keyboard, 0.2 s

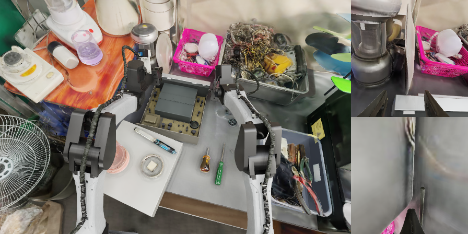R 205 677 550, 10 75 65, -19 66 -73, 1. L -85 575 583, 32 31 90, 94 -23 -25, 51. Camera 699, 0 86 51, 100 -1 0

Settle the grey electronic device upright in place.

L> d1 f3 w5
